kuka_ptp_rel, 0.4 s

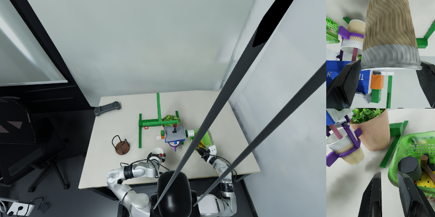R joints -5 -42 -18 -12 51 41 29, 317 -202 107, 81 50 -30, 43 -86 -28, 18. L joints -70 61 -48 -45 44 -16 -85, 275 62 175, 72 -18 -67, 16 98 -9, 66. Camera -59 41 1023, 62 -3 -78, -6 -100 -1

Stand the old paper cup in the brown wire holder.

R: GRIP(18.9)
L: PTP_REL {A1 -2.92, A2 13.39, A3 -0.01, A4 2.10, A5 -5.47, A6 2.21, A7 4.02}
L: GRIP(64.0)
